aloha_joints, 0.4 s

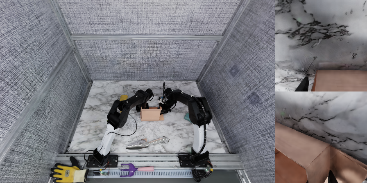R joints 16 123 86 -56 -34 8, 344 -108 23, -19 51 -84, 6 -84 -53, 18. L joints -37 133 107 -63 -3 -38, 368 36 16, 7 2 -100, 0 -100 -2, 40. Camera -124 72 881, 64 0 -77, 0 -100 0
[-0.647, 2.316, 1.875, -1.092, -0.059, -0.655, 0.43, 0.278, 2.140, 1.509, -0.982, -0.587, 0.145, 0.19]

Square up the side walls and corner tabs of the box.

[-0.646, 2.346, 1.880, -1.100, -0.061, -0.653, 0.43, 0.263, 2.096, 1.486, -1.013, -0.580, 0.133, 0.18]
